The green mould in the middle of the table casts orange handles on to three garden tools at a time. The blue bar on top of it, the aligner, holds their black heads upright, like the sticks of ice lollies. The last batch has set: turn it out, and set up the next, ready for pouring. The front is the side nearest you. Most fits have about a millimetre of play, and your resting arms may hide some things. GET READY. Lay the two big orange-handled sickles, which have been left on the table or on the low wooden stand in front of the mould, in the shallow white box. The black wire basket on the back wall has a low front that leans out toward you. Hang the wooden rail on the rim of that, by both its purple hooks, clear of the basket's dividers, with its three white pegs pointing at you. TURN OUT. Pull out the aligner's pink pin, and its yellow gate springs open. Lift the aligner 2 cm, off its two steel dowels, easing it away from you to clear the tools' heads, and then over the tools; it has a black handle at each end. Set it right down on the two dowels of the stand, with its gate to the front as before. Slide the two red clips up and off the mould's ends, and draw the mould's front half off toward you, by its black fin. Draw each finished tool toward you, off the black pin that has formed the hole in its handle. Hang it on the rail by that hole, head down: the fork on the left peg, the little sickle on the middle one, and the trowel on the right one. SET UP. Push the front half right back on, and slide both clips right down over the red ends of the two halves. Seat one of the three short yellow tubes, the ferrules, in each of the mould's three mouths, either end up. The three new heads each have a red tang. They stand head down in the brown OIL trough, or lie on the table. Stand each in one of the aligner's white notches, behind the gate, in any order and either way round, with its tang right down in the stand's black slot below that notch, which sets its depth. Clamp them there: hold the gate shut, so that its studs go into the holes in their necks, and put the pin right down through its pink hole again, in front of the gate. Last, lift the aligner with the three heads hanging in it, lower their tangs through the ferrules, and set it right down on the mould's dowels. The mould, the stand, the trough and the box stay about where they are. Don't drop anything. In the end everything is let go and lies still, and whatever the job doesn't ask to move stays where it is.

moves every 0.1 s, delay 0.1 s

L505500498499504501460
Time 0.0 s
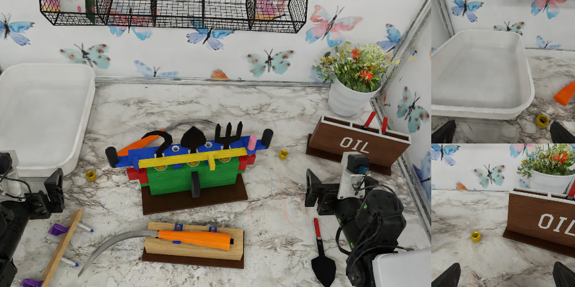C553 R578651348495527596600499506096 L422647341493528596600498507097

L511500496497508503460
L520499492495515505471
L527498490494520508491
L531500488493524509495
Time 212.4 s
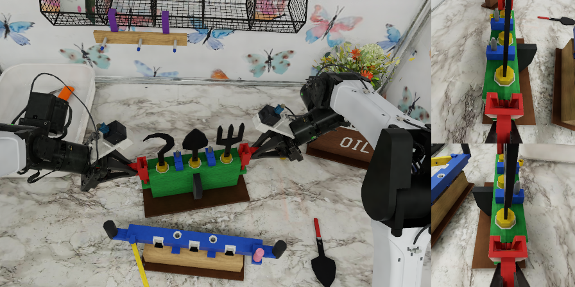C553 R534647355419556483480501598012 L472645342581556517520501402012

R499471499499502505490 L501474500501502496490
R499477500500502505490 L501481501501502496490
R499483499499502504490 L501489499500502496490
R499487500499501504490 L500491499500502497490
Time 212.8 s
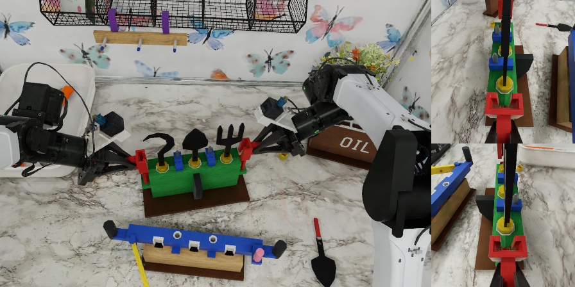C553 R533643355418555483480502598012 L473640342582555518520502402012

R499488501500501504490 L501491500500502497490
R499489501500502504490 L501491501501502497490
R499492501500502504490 L501490502501502496490
R499492501500502504490 L501490502502502496490
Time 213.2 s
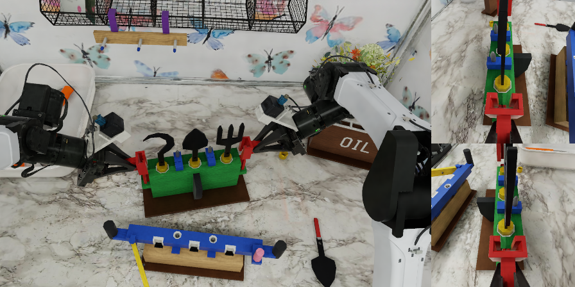C553 R533641354418555482480502598011 L473640342582555517520500402012

R499492501500502504490 L501490502502502496490
R498492501500502504490 L501490502502502497490
R499492501500502504490 L501490502502502497490
R499493500500501504490 L501490502502502497490
R499494500500501503490 L500490503502502497490
R499494500500501503490 L501490503502502497490
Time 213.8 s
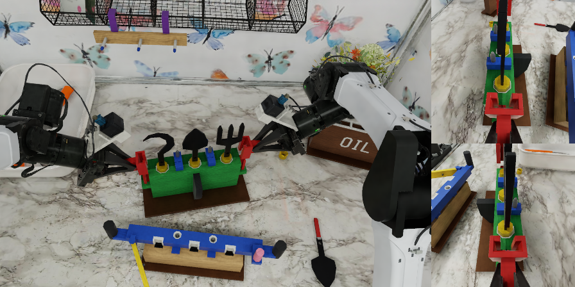C553 R533641355418554483480502598011 L473640342582555517520500402012

R499494500 L500492502502502497490
R499494500 L500494501501501497490
R499494500 L500495501501501497490
R499494500 L500495501
R499494500 L500495501
R499494500 L500495501
R499494500 L499496501
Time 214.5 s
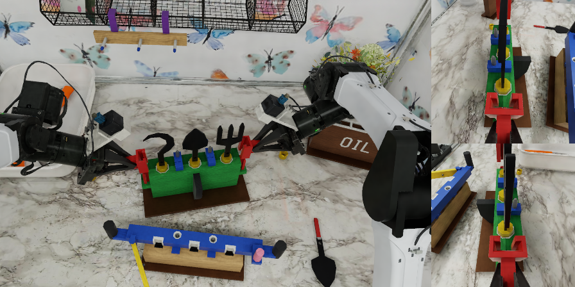C553 R533641355417554483480502598011 L473639342582554517519501402012

R499494500 L499496501
R499494500 L499497502
R499495500 L499498502
R499496500 L499498502
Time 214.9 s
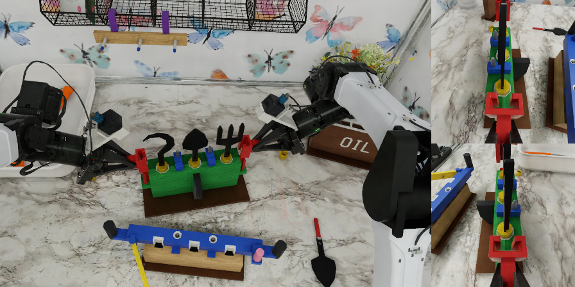C553 R533640355417553483481501598011 L473638342583553516519501402012

R500497500 L499498502
L499498502
L499498502
L500498502
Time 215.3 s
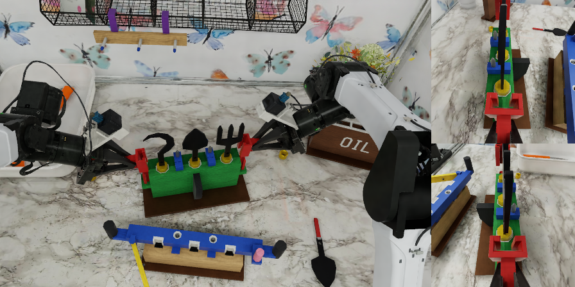C553 R532639355416552483481501598011 L473638342583553516519501402012

L500499502
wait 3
R511499502500504499490 L490498499
R521498504500507498490 L479497497
R527508506501513497490 L474509491499500501490
